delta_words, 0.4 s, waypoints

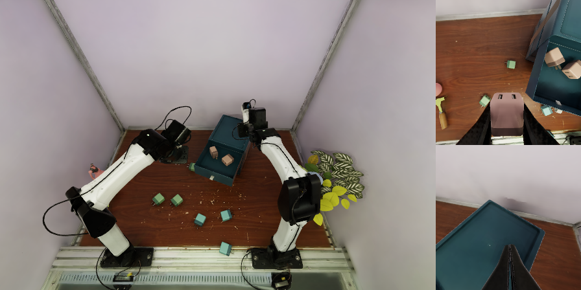R 132 626 635, -18 56 81, 98 -1 22, 0. L -156 624 445, 3 88 48, 100 0 -7, 40. Camera 898, 1 77 63, 100 -1 0

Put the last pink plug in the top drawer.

R right 0 tipaway 0 L right 122 up 9 away 6 tipaway 8 cw 18 tipright 1 close 40
